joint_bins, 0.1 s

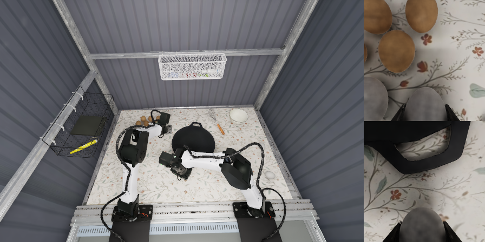R joints 66 122 92 -60 9 96, 188 48 42, 14 -7 -99, -51 -86 -1, 43. L joints -19 126 85 -15 -10 -14, 513 163 27, 57 -1 -82, -3 -100 -1, 41. Camera -132 45 890, 64 0 -77, -2 -100 -2

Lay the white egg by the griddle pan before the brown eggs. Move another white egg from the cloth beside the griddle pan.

128 130 128 128 128 128 108 129 129 128 129 129 129 102
